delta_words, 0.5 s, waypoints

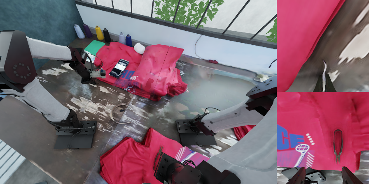R 116 417 -76, 8 100 -3, -88 8 47, 57. L -295 549 373, 16 99 1, 19 -2 -98, 6. Camera 563, 1 87 49, 100 -1 0

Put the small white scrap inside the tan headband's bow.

R right 0 open 1 L left 5 up 44 near 10 tipaway 1 cw 1 close 4
